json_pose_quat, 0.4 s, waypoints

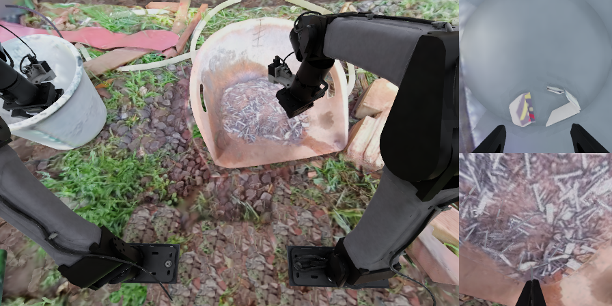R 375 -154 80, -2 5 -100, 54 -84 -5, 1. L 363 492 86, 0 0 -100, 15 -99 0, 66. Camera 53 0 590, 37 2 -93, 2 -100 -2
{"right": {"position": [0.375, -0.154, 0.080], "rotation": [0.027, -0.959, -0.283, 0.001], "gripper": 0.001}, "left": {"position": [0.363, 0.492, 0.086], "rotation": [0.001, 0.997, 0.074, -0.001], "gripper": 0.066}}

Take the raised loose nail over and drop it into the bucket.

{"right": {"position": [0.375, -0.135, 0.118], "rotation": [0.080, -0.920, -0.363, -0.126], "gripper": 0.000}, "left": {"position": [0.361, 0.483, 0.222], "rotation": [-0.052, 0.993, 0.074, 0.081]}}
